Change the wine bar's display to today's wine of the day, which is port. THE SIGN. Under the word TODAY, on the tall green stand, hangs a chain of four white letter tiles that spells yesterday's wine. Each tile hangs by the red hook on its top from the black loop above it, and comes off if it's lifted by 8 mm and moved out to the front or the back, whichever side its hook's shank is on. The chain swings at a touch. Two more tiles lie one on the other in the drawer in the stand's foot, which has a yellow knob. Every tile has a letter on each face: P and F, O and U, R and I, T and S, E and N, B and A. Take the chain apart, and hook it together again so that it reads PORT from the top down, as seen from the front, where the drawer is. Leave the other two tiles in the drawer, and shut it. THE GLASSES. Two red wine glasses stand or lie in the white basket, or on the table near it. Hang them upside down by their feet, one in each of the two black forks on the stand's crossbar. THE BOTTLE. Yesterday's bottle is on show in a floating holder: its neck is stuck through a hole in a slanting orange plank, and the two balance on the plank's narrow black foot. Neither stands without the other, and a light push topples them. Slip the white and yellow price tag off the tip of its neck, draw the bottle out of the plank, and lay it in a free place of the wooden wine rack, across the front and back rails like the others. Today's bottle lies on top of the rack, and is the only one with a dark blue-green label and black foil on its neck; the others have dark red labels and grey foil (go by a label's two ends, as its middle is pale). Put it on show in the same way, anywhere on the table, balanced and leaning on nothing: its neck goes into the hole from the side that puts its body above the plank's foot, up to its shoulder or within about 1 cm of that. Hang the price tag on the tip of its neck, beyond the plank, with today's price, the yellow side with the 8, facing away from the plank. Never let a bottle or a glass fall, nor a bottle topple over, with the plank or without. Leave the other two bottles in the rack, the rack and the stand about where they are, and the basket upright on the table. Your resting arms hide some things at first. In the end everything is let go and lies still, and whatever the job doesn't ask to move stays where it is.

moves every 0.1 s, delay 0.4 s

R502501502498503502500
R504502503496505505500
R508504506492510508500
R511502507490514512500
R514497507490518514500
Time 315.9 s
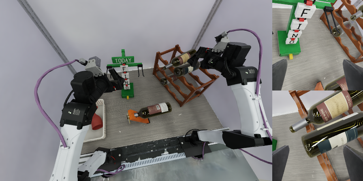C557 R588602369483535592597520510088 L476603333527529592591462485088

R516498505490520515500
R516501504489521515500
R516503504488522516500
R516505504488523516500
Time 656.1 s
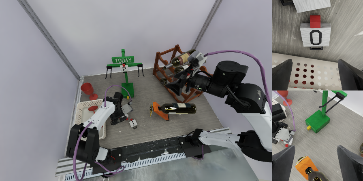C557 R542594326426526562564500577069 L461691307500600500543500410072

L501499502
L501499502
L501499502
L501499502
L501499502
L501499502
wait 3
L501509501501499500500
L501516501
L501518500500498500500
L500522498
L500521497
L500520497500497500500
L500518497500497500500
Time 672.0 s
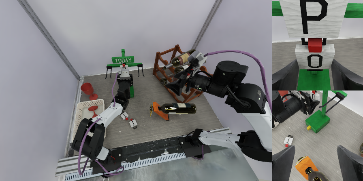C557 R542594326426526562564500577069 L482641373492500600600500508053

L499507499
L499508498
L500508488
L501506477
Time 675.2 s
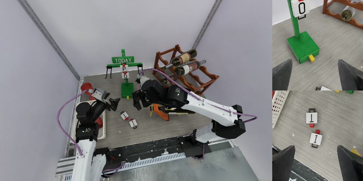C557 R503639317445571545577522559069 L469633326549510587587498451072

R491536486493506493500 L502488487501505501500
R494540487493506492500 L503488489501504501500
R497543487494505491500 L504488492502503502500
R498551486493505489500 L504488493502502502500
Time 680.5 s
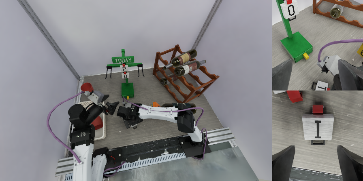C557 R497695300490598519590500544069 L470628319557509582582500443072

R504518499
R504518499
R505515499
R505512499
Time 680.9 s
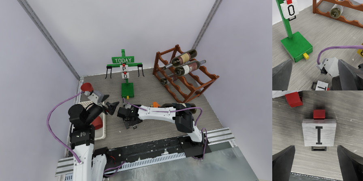C557 R496698300490598520590501544069 L470628319557509582582500443072

R505509499
R505509499
R505509498
R505508498
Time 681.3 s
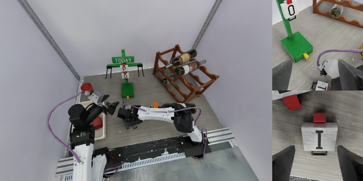C557 R496700300490598520590501544069 L470628319557509582582500443072

R504506499
R502502499
hold
hold
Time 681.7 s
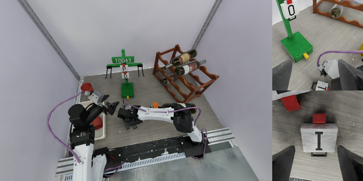C557 R497702300491598519590500544069 L470628320557509582582500443072

hold
R500499500500501500472
R500499500500501500472
R500499500500501500479
R500499500500500500493
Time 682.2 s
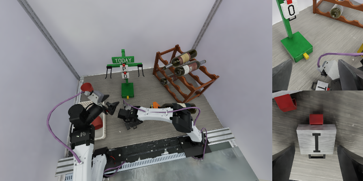C557 R497703300492598519590499543069 L470628320557509582582500443072

R500499501500500500493
R500499500500500500493
R500487500
R501476500
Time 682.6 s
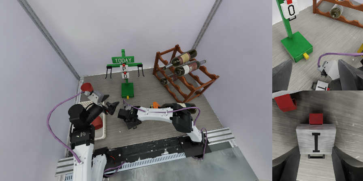C557 R497703300492598519590499543049 L470628320557509582582500443072

R500471502500500501490
R497468505500500503490
R495477515498499508490
R495484525496498513490
R490482535495496520490
R486477544495495526490
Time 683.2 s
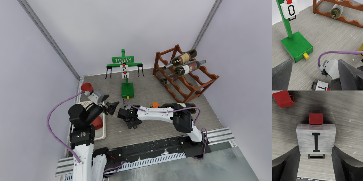C557 R498700300494598518590497543049 L470628320557509582582500443072

R476465545496494532490
R467455541498492536490
R462447533501490537490
R460443529503489537490
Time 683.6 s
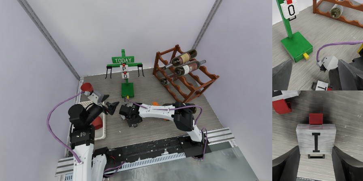C557 R499701306487598513590506542050 L470628320557509582582500443072

R468451518503490529490
R471448516504490530490
R474444516505490531490
R477436516507489533490
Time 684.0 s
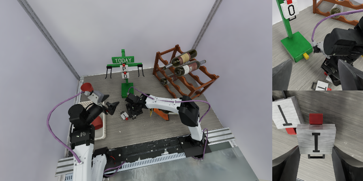C557 R493694318462592510585530543050 L470628320557509582582500443072

R479427520510490536490
R481421518512489538490
R484419514514487538490
R488419511515486537490
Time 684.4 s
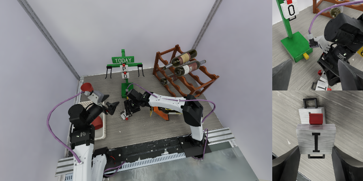C557 R487687320444583506574547548049 L470628320557509582582500443072

R492419509517485536490
R497420507518485536490
R500419506520484535490
R504419505521484535490
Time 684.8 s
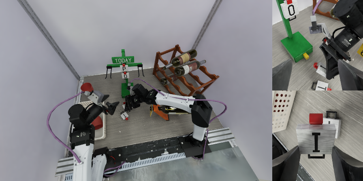C557 R484673323424565506556561555050 L470628320557509582582500443072

R507419503523483534490
R512421500524483533490
R516422498526483532490
R520424495527484532490
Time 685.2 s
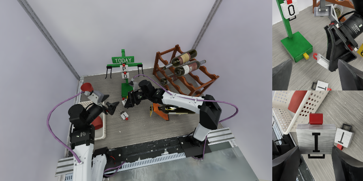C557 R485659325410544503535567566049 L470628320557509582582500443072

R523425493528484531490
R526427490529484530490 L508493499500504499500
R528429488531484529490 L515487498501509498500
R531432486532485528490 L527475496502516498500
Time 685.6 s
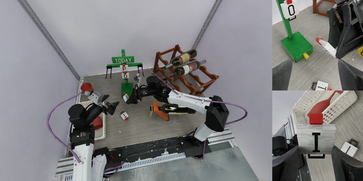C557 R488645326402522497512563577049 L470628320557509582582500443072

R534434484533486526490 L537461492504522497500
R535437482533487525490 L544448488506527497500
R536440481533488524490 L546445484506529496500
R533449481530490520490 L542450482505527496500
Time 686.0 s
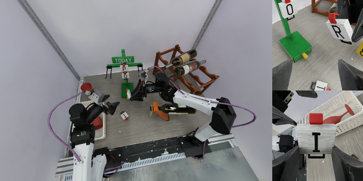C557 R493631325401501487490549587049 L472629320560511579580498440072

R529459483526492516490 L536459483503524496500
R524467486521494513490 L529466484502520497500
R519476489516496510490 L520473487502515498500
R516481492513498508490 L516475488503512498500
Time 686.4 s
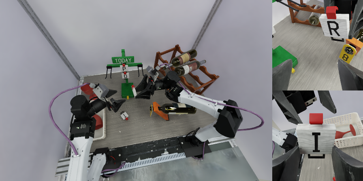C557 R501618321404487476473525593049 L485617319578506562562499422072

R514484493511498506490 L514478488502511498500
R514484494510499506490 L513478489502510498500
R514483495510499506490 L512477490503510499500
R513484496509500506490 L510478491503508499500
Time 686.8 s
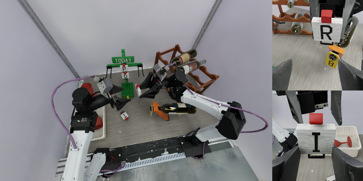C557 R505612319407482469467511594049 L492611317587504549549498413072

R512486497508500505490 L508481492503507499500
R511487497507500504490 L508483491503506499500
R511488497506500504490 L508484492502506499500
R510488498505501503490 L508482492503507499500
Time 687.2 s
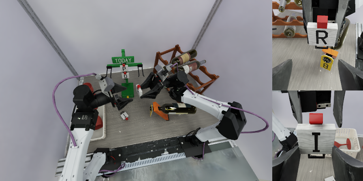C557 R506611318408481467465507593049 L495608316590503543543498410072

R510488498505501503490 L506482493503506499500
R509490498505501503490 L504485493503505499500
R505494498504500502490 L503486493502503499500
L503487494502503499500
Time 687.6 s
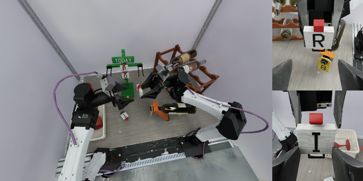C557 R506610318408481466464505593049 L497607315592502539539498408072

R499503501 L503487494502502499500
R498504502 L502487494503502499500
R498504502 L502488495503502499500
R498504503 L501492497
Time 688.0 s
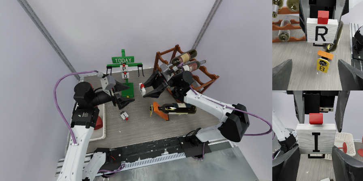C557 R509607317408479465465499594049 L497606315593502537537498407072

R498503502 L500496498
R498503502
R498503502
R498503502
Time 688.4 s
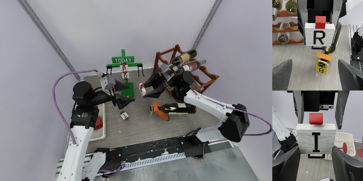C557 R509607316409480465465499594050 L498603314593500536536500407072

R499503502
R499502502
hold
hold
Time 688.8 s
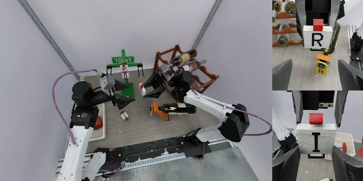C557 R509607317409480465465499594050 L498602314594500535535500406072

hold
hold
L509501503
L516501505
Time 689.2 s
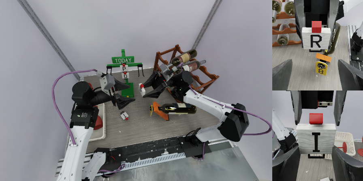C557 R509608317408480465465499594050 L498602314594500535535500406072

L516501506
L515501511
L512500514501496500500
L512498514501496500500
L511498512502496500500
L507497511502496500500
L506497511502496500500
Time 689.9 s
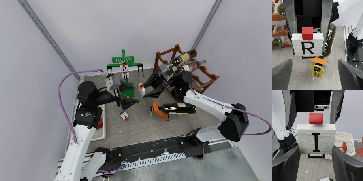C557 R509608317408480465465499594050 L504603313595500532532499405072

L506497511502497500500
L508497511502497500500
L508498510502497500500
L506498509502497500500
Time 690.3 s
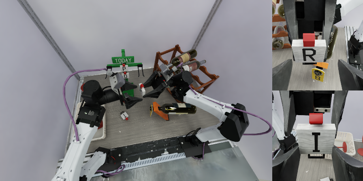C557 R509608317408480465465500594050 L507603315594500533533499406072

L503497508502497500500
L501497508502497500500
L500497508502498500500
L500498507
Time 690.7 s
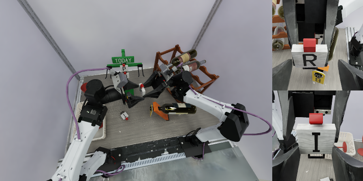C557 R509608317408480465465500594050 L510603315594500533533499406072

L500498506
L500498505
L500498503
L500498502
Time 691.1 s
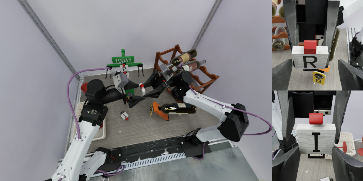C557 R509608317408480465465500594050 L510603316594500534534499406072

hold
hold
hold
hold
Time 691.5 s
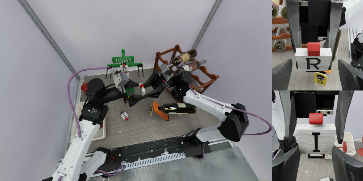C557 R509608317408480465465500594050 L510603317594500535535500406072

L500501499500500500470
L500501499500500500470
L500501499500500500478
L500501499500500500494
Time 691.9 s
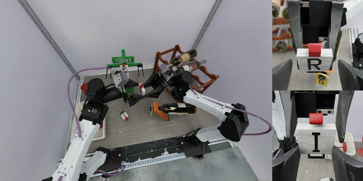C557 R509608317408480465465500594050 L510603318594500535535501406072

L500501499500500500494
L500501499500500500494
L500501499500500500504
hold
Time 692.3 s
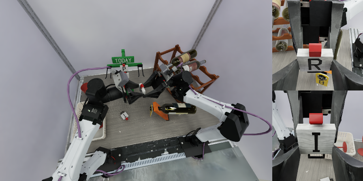C557 R509608317408480465465500594050 L510603318594500535535501406049

hold
hold
R500500500500500500521
R500500500500500500521
R500500500500500500518
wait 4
